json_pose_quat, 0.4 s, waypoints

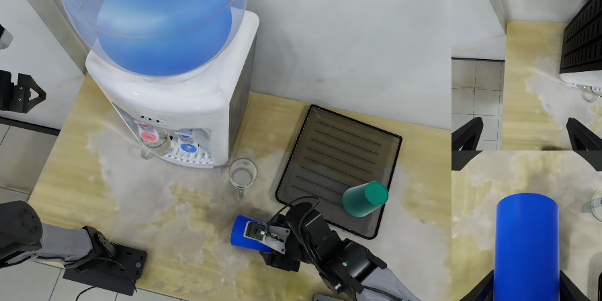R 129 -72 63, 8 54 -84, 100 -7 4, 65. L 272 485 296, 44 -1 -90, 3 -100 2, 92. Camera 58 14 806, 34 8 -94, 22 -97 0
{"right": {"position": [0.129, -0.072, 0.063], "rotation": [0.177, -0.697, -0.658, -0.221], "gripper": 0.065}, "left": {"position": [0.272, 0.485, 0.296], "rotation": [0.008, 0.974, 0.016, 0.227], "gripper": 0.092}}

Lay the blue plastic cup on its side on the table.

{"right": {"position": [0.121, -0.021, 0.070], "rotation": [0.298, -0.675, -0.583, -0.340], "gripper": 0.042}}
